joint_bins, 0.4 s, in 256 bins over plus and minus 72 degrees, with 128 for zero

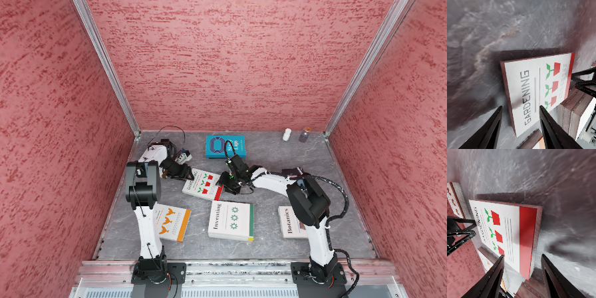R joints 41 121 84 -21 -17 62, 353 68 39, 19 54 -82, -22 -79 -57, 54. L joints 3 125 93 -62 32 23, 401 234 36, -3 -53 -85, -31 -80 51, 56. Camera -139 71 925, 63 -1 -77, 0 -100 1

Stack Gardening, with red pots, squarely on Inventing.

129 133 131 130 129 129 149 125 127 122 134 127 123 156
